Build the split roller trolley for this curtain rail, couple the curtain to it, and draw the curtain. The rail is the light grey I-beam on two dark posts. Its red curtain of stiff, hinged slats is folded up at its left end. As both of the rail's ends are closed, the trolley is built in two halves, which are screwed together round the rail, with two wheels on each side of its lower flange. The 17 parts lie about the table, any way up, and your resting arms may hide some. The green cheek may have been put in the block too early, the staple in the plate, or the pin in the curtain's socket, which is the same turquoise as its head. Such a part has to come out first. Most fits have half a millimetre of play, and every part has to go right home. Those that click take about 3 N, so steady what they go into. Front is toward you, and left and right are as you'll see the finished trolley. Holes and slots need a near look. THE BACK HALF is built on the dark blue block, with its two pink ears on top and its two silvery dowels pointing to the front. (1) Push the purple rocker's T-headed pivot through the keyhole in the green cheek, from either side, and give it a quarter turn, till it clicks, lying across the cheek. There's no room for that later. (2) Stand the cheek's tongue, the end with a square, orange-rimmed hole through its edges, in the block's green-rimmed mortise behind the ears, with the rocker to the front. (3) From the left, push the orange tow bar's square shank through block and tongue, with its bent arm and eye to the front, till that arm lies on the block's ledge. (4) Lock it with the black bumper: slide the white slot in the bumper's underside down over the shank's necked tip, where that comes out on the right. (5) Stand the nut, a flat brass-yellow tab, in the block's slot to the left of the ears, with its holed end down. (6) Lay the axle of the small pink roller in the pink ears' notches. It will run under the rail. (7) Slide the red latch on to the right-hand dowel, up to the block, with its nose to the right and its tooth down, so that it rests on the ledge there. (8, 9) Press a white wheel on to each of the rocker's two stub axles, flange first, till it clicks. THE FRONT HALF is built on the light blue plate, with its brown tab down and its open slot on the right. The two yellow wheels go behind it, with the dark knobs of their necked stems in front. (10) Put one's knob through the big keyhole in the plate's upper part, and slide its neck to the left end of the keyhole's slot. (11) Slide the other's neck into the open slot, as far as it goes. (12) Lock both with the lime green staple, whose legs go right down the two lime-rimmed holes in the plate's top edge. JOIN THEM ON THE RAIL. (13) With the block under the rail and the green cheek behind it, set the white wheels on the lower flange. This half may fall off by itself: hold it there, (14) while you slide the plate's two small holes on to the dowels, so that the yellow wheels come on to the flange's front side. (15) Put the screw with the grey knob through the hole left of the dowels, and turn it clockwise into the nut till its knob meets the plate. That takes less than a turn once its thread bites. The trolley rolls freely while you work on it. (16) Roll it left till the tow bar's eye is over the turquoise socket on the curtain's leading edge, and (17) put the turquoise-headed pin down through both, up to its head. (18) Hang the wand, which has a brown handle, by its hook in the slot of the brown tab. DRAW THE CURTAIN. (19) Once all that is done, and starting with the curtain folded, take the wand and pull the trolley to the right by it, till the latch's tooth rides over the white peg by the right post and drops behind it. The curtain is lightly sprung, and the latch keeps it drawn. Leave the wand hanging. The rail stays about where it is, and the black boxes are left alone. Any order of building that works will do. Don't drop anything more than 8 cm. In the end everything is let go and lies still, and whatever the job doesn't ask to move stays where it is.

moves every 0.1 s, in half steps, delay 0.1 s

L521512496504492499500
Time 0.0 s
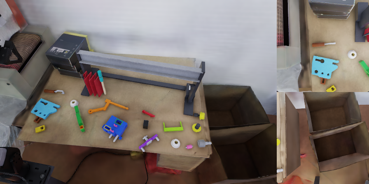C554 R613593312508586550599499485092 L396594349508588547598501482092

L539526495508484499500
L577548477510490497500
L601550466515494494500
L612556459517498492500
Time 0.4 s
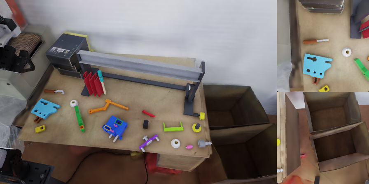C554 R613593312508586550599499485092 L408604344509589545598501478092

L616558462517498490500
L617564466515496490500
L619564468516496488500
L623564471516496486500
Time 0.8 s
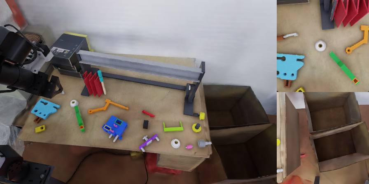C554 R613593312508586550599499485092 L429619334514589544595501468092

L624564471516498484500
L630568472514500484500
L634576472510502485500
L632582472510504485500
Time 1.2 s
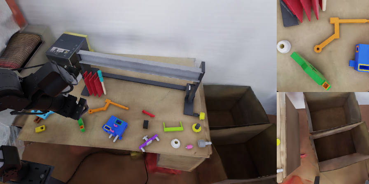C554 R613593312508586550599499485092 L450633325521587544591499459092

L632582472510506485500
L624586475507504489500
L618588478507502491500
L584570488505498495500
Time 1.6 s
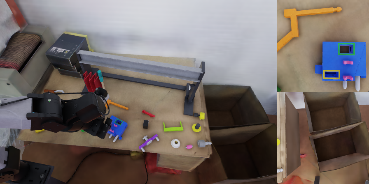C554 R613593312508586550599499485092 L470652318524588542587500451092

L555550497504496497500
L527522507506494497500
L517510510506496497500
L511502507506496499500
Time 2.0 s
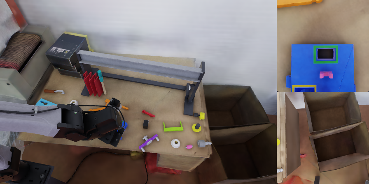C554 R613593312508586550599499485092 L474658317524588542587500452092

L507500507506496499500
L503500504
L503498504
L501498504
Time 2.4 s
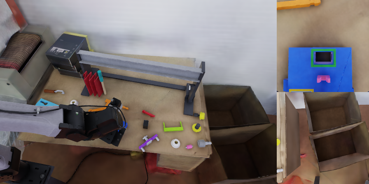C554 R613593312508586550599499485092 L475658318524587542588499452092

hold
hold
hold
hold
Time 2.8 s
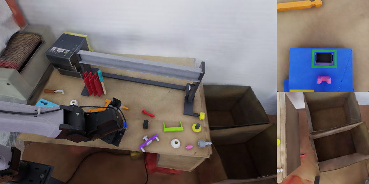C554 R613593312508586550599499485092 L475658318523587544588500453092

hold
hold
hold
L513514510500502498500
L524530521501504494500
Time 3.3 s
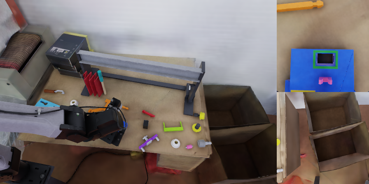C554 R613593312508586550599499485092 L476659318523586545588500453092

L521540525
L513542524498504498500
L500536518498502502500
L493536511495502505500
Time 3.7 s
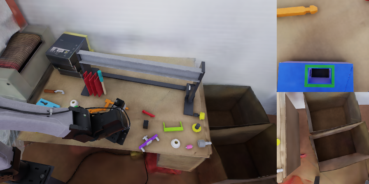C554 R613593312508586550599499485092 L479663322524585546589500454092

L489526505495504505500
L488518502496504503500
L488514501496504503500
L488514499496504503500
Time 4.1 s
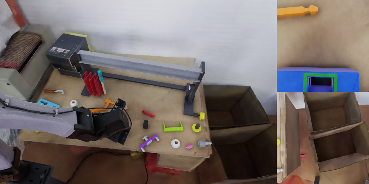C554 R613593312508586550599499485092 L479665322524585546589500454092

L486514498496504503500
L486514498496504503500
L488512497496502503500
L495506495
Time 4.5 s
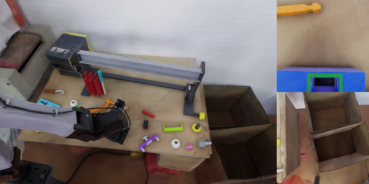C554 R613593312508586550599499485092 L477666323523586545588501453092

L499502496
hold
hold
L498500498498500500470
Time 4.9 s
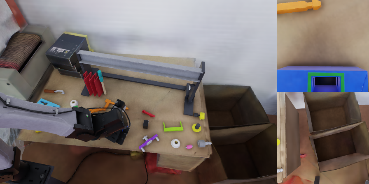C554 R613593312508586550599499485092 L477667322523586545588501452085

L498500498498500500470
L498500498498500500484
L498500498498500500487
L498500498498500500487
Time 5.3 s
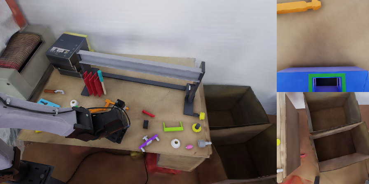C554 R613593312508586550599499485092 L477667322523587544588501452076

L498500498498500500487
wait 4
L494492497500500504490
L488484497
L484468498497496506490
L482452500497492506490
L479438509502472500490
L481424522505452495490
L484436534509442489490
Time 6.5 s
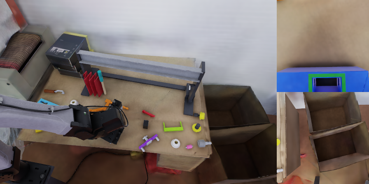C554 R613593312508586550599499485092 L472664320515590540591503459076

L480454544514438488490
L481476540515452492490
L486490533515466496490
L497490528516480498490
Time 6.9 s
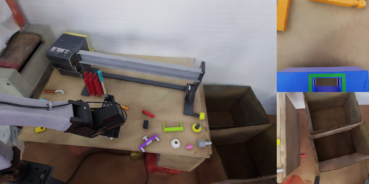C554 R613593312508586550599499485092 L470662323510590543598498480076

L499490524516486500490
L499490522516490504490
L499490522514492504490
L499490522514494504490
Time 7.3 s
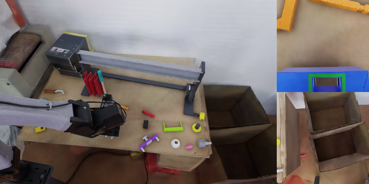C554 R613593312508586550599499485092 L470662323510590543599497483076

L501490522514494504490
L502490520514494504490
L504488517512496501490
L507486511508498499490
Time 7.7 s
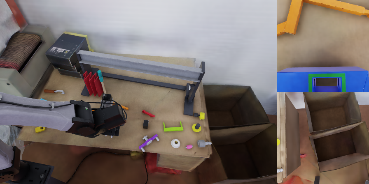C554 R613593312508586550599499485092 L469662325507588548599500486076

L507488507
L504494502
hold
hold
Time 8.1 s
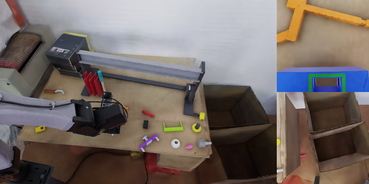C554 R613593312508586550599499485092 L470661326507587549599500487076

hold
L502510500
L504520500500502498490
L502528500500502500490
L496534500
L492534497500502504490
L488532497
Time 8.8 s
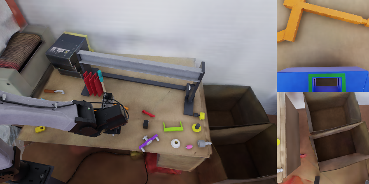C554 R613593312508586550599499485092 L470664326506587549599501487076

L492524497
L492520499
L494516499
L494516497
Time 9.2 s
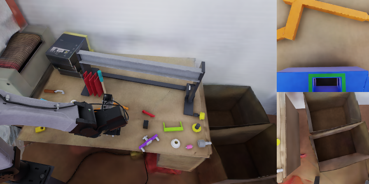C554 R613593312508586550599499485092 L469664326506587549599501487076

L492516497
L492516497
L494514499
L498508500
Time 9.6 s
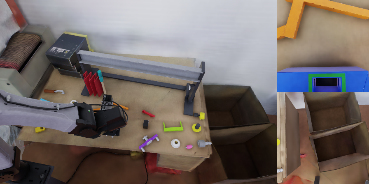C554 R613593312508586550599499485092 L468666326505587549599501487076

hold
hold
hold
hold
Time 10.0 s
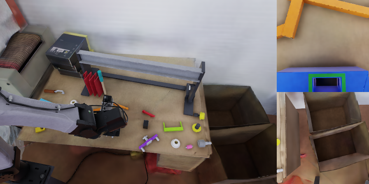C554 R613593312508586550599499485092 L469666326506587549599501486076

hold
L498500500500500502515
L498500500500500502515
L498500500500500500512
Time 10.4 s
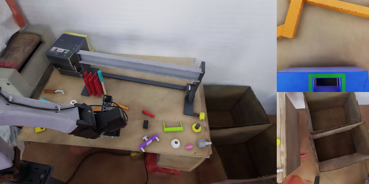C554 R613593312508586550599499485092 L469666326506587550599502486089

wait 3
L493494491498498502500
L488486484498496504500
L485472478498496504500
L485458472
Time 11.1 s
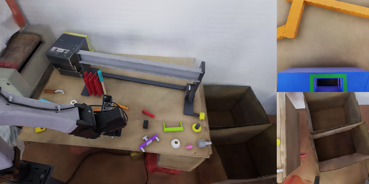C554 R613593312508586550599499485092 L467666325504587549599503486089

L490442469
L494432469
L501428472500498498500
L501428472
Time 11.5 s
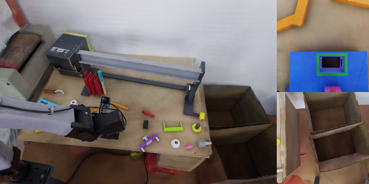C554 R613593312508586550599499485092 L467661321504587549599504485090

L510430471500514498500
L516428468500528498500
L559432461499554496500
L603436452499576494500
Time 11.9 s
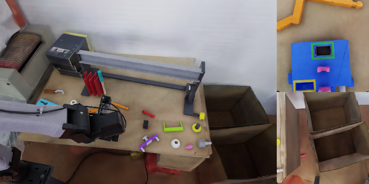C554 R613593312508586550599499485092 L470653318509587549597504475090

L646452445497584496500
L667470440494584497500
L682490442494580499460
L683504440492576501460
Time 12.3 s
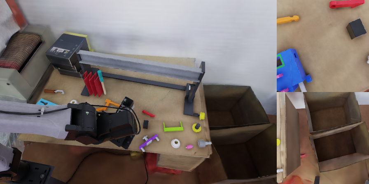C554 R613593312508586550599499485092 L495649311527587541577506437061

L681508440492574501475
L681508438490574499500
L675516439490578499500
L669524438490580501500
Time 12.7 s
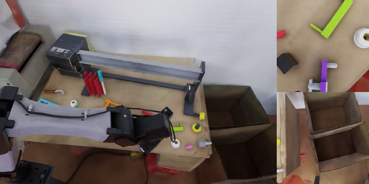C554 R613593312508586550599499485092 L524651306539587530552505415047

L642530447490576501500
L617534454490568501500
L577532465490548501500
L559526477490528499500
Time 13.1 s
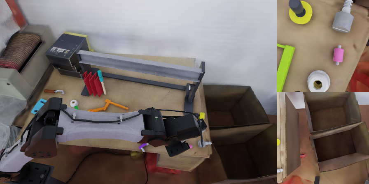C554 R613593312508586550599499485092 L542656303546587518528505404047

L532518482490516501500
L518508486490510499500
L506504487490508501500
L506500487490506499500
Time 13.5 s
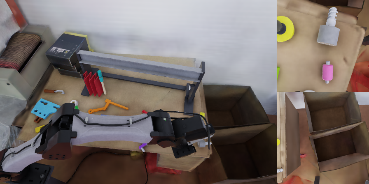C554 R613593312508586550599499485092 L545658302546587516524505403047

L506500487490506499500
L506500487490506499500
L505500489492504499500
L505500495494502499500
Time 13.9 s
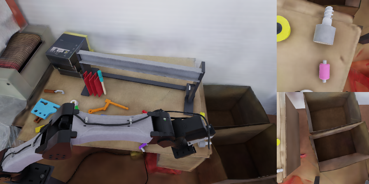C554 R613593312508586550599499485092 L545658301547587513522503403047

L502504496
L500506498
L500504500
hold
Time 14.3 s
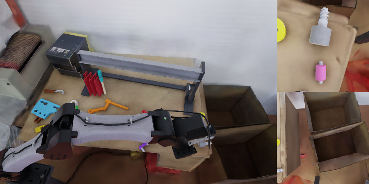C554 R613593312508586550599499485092 L545659300547588511521501402047

hold
hold
hold
L511516505500500498500
L523534509500502498500
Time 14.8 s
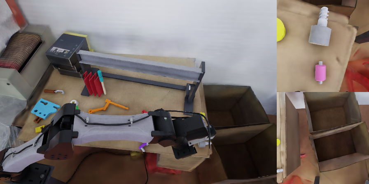C554 R613593312508586550599499485092 L546659300547588511521501402047

L525544509
L523546509
L519532506
L524514505501504494500
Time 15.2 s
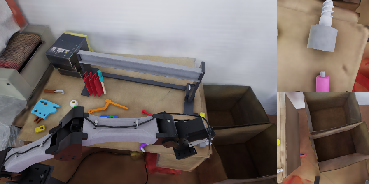C554 R613593312508586550599499485092 L548667302545589511522501402047

L520502504501504492500
L514502502501504494500
L510502501
L510502499
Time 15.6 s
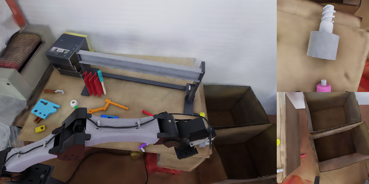C554 R613593312508586550599499485092 L549667302546588510521501402047

L510502499
L510502501
L508502499
L504504500
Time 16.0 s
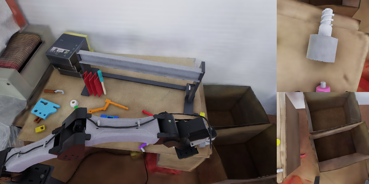C554 R613593312508586550599499485092 L550666302548587510520500402047

L500506500
L498508500
L496510500
L496508500
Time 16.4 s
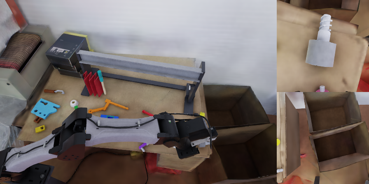C554 R613593312508586550599499485092 L551667302549587510520500402047

L496506500
L496502500
L496502500
hold
L496502500
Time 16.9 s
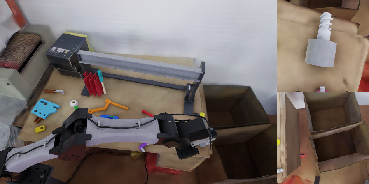C554 R613593312508586550599499485092 L551667302549587510520500402047

L494502499
L494502499
L494502499
L492502499
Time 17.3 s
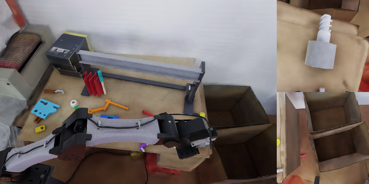C554 R613593312508586550599499485092 L551667302549586510520500402047

L492502499
L492502499
L492502499
L492502499
L492502499
L492502499
L493502495
L493502493
L493502493
L493502493
L493502493
L493502493
L493502493
L493502493
L493502493
L493502493
L493502493501498504460
L493502495501498504460
L492502497501498504474
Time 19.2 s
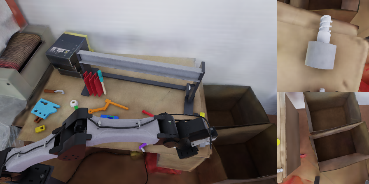C554 R613593312508586550599499485092 L551667302549586510520500402013

L494502499501498504488
L494502497500498502488
L496500498500498502488
L496500498
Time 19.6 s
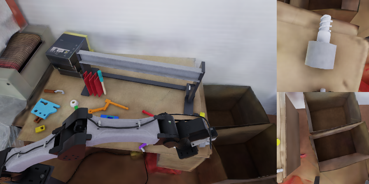C554 R613593312508586550599499485092 L551667302549586510520500402013

L496500498
L496500498
L496500498
L496500498
L496500498
L496500498
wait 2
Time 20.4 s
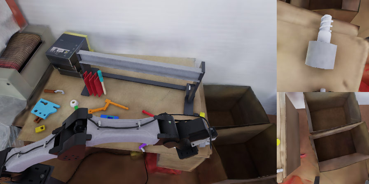C554 R613593312508586550599499485092 L551667302549586511521500402013

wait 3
R491494511515476496500 L496492500
R481486522529452492500 L496482501
R463490520542432487500 L484452502
R446486513555418483500 L475422505500500496490
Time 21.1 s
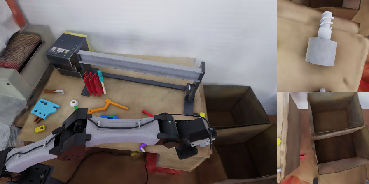C554 R613595313502583555600499498092 L549667302547588511521501402013

R423494507559414479500 L436394516499490494490
R410498507561414477500 L406368531499480488490
R394508507561414477500 L389354547500452484490
R386514508561418477500 L396346560505428478490
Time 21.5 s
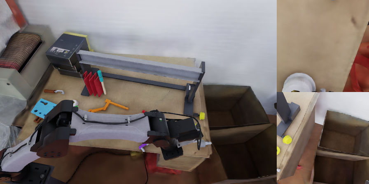C554 R602600311484570570594489532092 L528661300532594510527501404013

R371522504559418479500 L394366572507412477490
R363524503559420481500 L380396572508408481490
R357524500561422481500 L370422573508406483490
R353528498561422483500 L366430572512406481490
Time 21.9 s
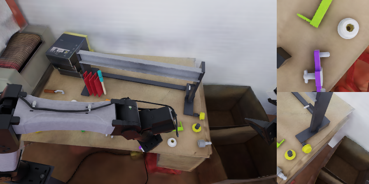C554 R581610309460556572573472562092 L505648306524594525563505422013

R349526495562422484500 L368436574517404476490
R351522496564422486500 L368442574522402472490
R354518494568422488500 L386456573524404469490
R358514493572422489500 L405470569525406465490
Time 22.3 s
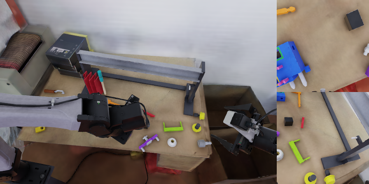C554 R556621305434545560538452579092 L480645313510592538590508457013

R368508490572420491500 L436496563522430466490
R374512490567420492500 L457516557518456470490
R402510494557432495500 L490522547515476476490
R420508492547442498500 L523516539513488475490
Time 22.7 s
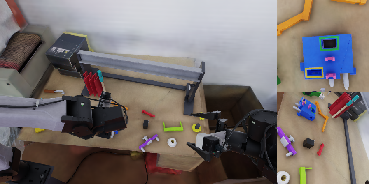C554 R537630304417540539504434575092 L464652317497590543598512483013

R439508488532460500500 L544494532513494473490
R446510483518472502500 L545488530513496475490
R462502485512482503500 L537486529513496479490
R479498489508490503500 L535488528512496481490
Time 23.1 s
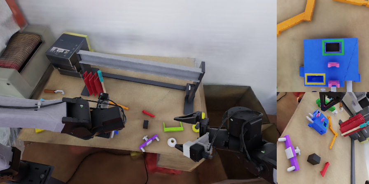C554 R529633302412538529491427568092 L466652318500590544598507484013

R493496495508494503500 L533488528512496481490
R495498495506494503500 L531488526512496483490
R495500493504496502500 L527490524510496485490
R495502493 L524490519508496487490
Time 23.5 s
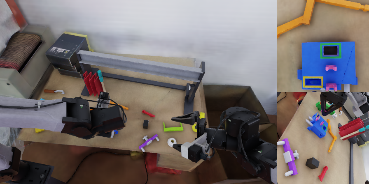C554 R528633303412536529492426566092 L467652320502588547599505485013

R495502493 L519494512505498489490
R497500496 L513496508503500492490
R497500496 L508498503
R499500496
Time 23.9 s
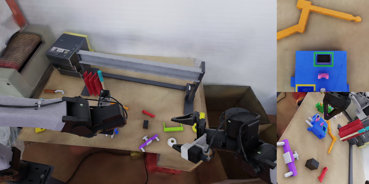C554 R528633302411536529491425566092 L469651322506587549599501487013

R499500496
hold
hold
hold
